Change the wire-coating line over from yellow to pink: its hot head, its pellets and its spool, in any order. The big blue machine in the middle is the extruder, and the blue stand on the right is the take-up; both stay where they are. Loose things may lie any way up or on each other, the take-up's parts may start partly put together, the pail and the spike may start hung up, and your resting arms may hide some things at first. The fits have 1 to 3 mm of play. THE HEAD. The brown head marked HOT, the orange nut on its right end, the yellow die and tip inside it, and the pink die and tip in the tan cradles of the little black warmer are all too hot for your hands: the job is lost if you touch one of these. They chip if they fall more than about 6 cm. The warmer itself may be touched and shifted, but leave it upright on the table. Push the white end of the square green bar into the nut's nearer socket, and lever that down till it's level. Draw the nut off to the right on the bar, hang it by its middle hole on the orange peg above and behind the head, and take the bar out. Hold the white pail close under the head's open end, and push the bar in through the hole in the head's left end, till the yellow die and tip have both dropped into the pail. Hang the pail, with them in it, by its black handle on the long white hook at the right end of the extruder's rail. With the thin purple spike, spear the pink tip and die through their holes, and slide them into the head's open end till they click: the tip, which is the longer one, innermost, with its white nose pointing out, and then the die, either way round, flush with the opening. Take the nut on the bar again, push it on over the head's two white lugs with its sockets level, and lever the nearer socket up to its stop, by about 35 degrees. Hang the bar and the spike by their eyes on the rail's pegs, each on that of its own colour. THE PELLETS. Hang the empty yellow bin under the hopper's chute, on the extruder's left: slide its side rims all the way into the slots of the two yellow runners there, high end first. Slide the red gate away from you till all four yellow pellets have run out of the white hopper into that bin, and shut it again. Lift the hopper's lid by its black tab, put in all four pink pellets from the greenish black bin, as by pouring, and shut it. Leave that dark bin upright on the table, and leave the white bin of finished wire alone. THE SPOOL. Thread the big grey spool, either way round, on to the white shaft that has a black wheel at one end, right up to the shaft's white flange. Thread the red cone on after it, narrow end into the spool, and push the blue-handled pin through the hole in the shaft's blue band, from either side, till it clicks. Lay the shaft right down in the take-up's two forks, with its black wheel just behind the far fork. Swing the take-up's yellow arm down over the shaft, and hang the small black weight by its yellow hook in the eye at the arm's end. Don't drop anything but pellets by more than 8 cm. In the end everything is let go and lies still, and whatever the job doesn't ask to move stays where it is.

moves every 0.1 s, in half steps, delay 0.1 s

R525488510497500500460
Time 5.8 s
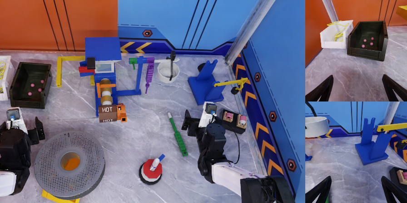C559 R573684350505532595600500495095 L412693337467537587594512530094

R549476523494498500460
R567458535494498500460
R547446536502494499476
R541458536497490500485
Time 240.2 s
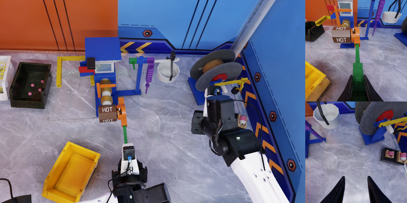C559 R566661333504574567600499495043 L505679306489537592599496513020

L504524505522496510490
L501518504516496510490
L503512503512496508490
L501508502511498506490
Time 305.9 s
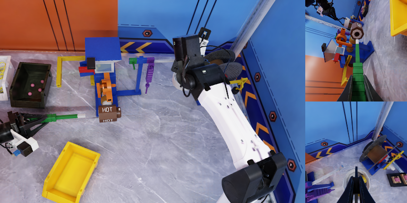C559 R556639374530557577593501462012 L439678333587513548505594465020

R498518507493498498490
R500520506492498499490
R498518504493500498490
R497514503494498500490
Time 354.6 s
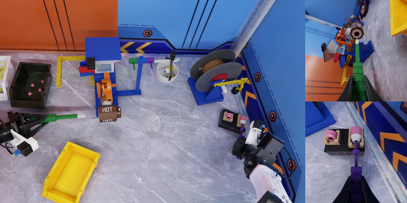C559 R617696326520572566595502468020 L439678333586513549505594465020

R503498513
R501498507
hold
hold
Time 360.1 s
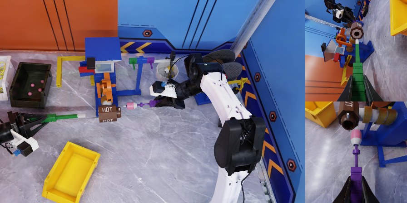C559 R530678352431572496485491599020 L439678333586513549505594465020

R494494460480500507490
R494488468484500506490
R496488477490500506490
R498490486493500504490
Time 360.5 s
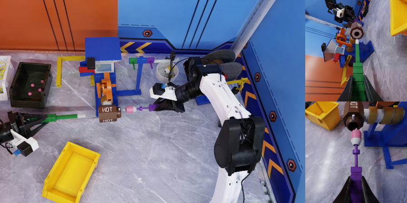C559 R529678348429570490485499599020 L439678333586513549505594465020

R499492493
R500492497
R501492502
R501494504
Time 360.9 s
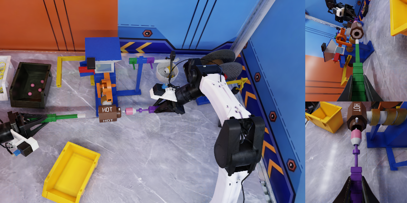C559 R529678346428569488485501599020 L439678333586513549505594465020

R501496504
R501500504
R501500504
R501500504
R501500504
R501500504
R501500504
R501500504
R501500504
R501500504
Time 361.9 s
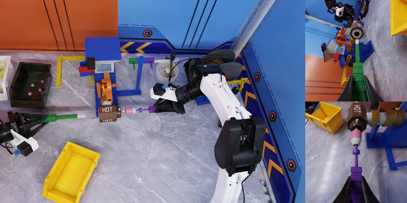C559 R529677346428569489485501599020 L439678333586513549505594465020

hold
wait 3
R494506500500500494490
R490508498499502490490
R487510498497502487490
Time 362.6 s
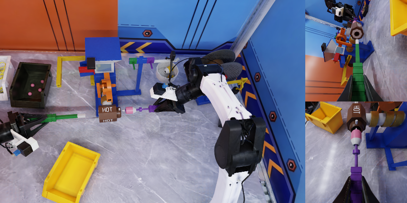C559 R528677347428569489485500599020 L439678333586513549505594465020

R486510496497502487490
R487508498498502489490
R494508500498504491490
R500508503499504493490
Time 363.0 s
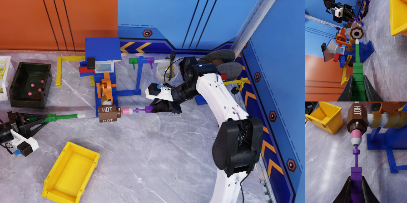C559 R526677346430571488485502599020 L439678333586513549505594465020

R504508502499504493490
R504506502500502494490
R504508499500502494490
R504506499500502494490
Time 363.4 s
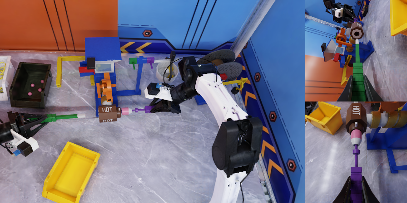C559 R525677346430571489486502599020 L439678333586513549505594465020

R504506499
R503504497
R502504496
R500502494
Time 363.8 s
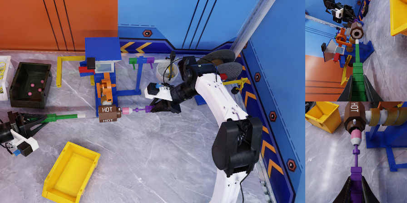C559 R526678347432572490487502599020 L439678333586513549505594465020

R500502494
R499502496
hold
hold
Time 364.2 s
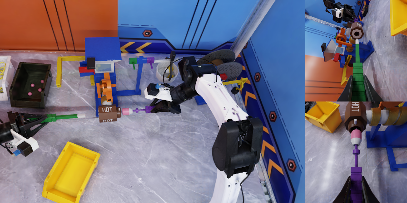C559 R526678346432572489487502599020 L439678333586513549505594465020

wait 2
R497500500
R493500498
R490500498
R489500499
R486498499
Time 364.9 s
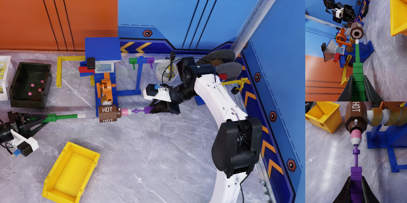C559 R525679346432572489486503599020 L439678333586513549505594465020

R484500500
R487500500
R487498500
R486498499
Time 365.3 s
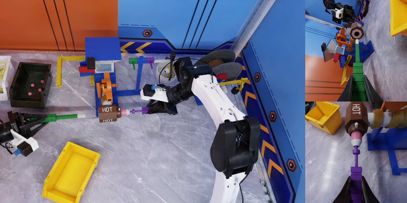C559 R522679345432572489486503599020 L439678333586513549505594465020

R486498499
R483498499
R484498500
R487500500
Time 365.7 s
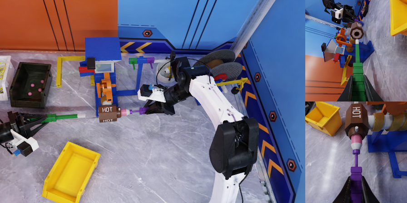C559 R520679345432572489486503599020 L439678333586513549505594465020

R484500500
R484500500
R482500500
R476500497
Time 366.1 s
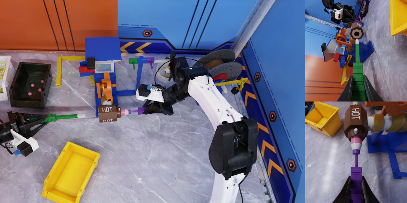C559 R519679345432573489488504599020 L439678333586513549505594465020

R473500497
R473500497
R473500497
R477502498
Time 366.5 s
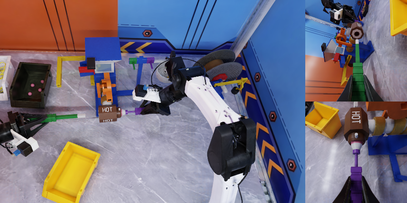C559 R516679344432573489487503599020 L439678333586513549505594465020

R479500500
R477500498
R475500498
R472500498
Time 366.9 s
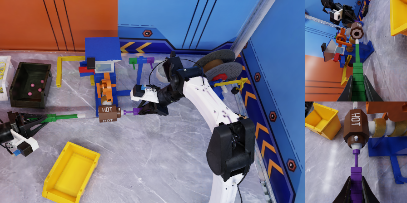C559 R515679344433573489488504599020 L439678333586513549505594465020

R469500498
R467500499
R472502498
R473502499
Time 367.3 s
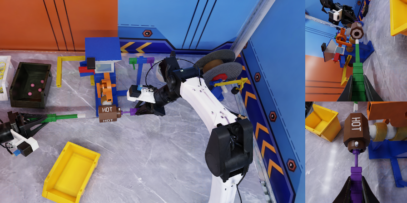C559 R511679343433573489487503599020 L439678333586513549505594465020

R476502500
R477502498
R482504500
R487504500
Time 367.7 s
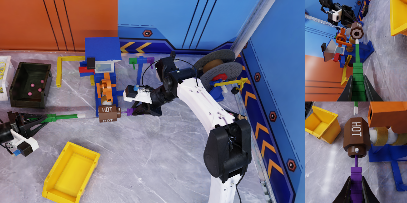C559 R509678343432573489487503599020 L439678333586513549505594465020

R491504502
R496504501
R496504501
R496504501
R496504501
R496504501
R496504501
R496504501
R496504501
R496504501
R496504501
R496504501
R496502501
R496502501
R496502501
R497502503
R498502501
R527500503
R558496506497500500490
R555496505
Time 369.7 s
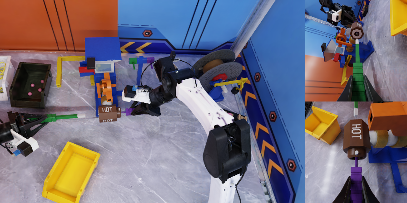C559 R509678343432573490486501599020 L439678333586513549505594465020

R566494503
R568490502497500503490
R572490504
R577488507
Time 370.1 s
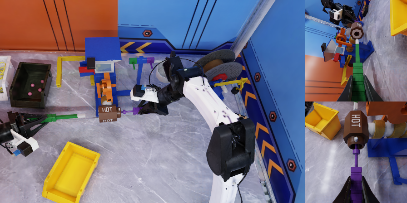C559 R517678345432572489487502599020 L439678333586513549505594465020

R577486510
R577482513500500503490
R576478503505506503490
R577476491505512503490
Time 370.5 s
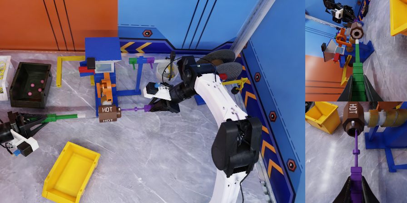C559 R528678348431572492488500599020 L439678333586513549505594465020

R574484473503526500490
R569480464504538499490
R565478465509546498490
R564480476510552496490
